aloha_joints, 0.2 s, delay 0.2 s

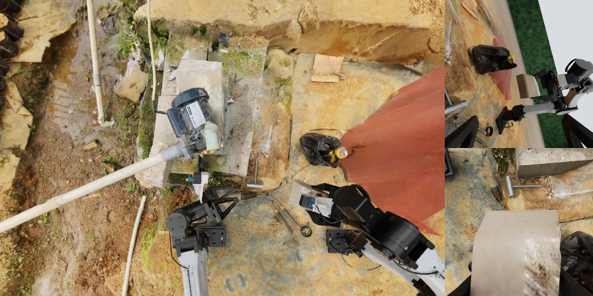R joints 47 83 90 -75 -9 -27, 196 -62 248, 15 39 -91, 96 -26 5, 71. L joints 13 41 14 24 79 -72, 205 187 234, 41 -91 -1, -24 -12 96, 94. Camera 299 206 945, 8 2 -100, 0 -100 -2
[0.230, 0.707, 0.249, 0.413, 1.380, -1.259, 0.99, 0.825, 1.440, 1.578, -1.306, -0.150, -0.465, 0.75]

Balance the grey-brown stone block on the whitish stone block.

[0.063, 0.827, 0.219, 0.582, 1.307, -1.504, 1.00, 0.911, 1.528, 1.615, -1.185, -0.231, -0.399, 0.32]
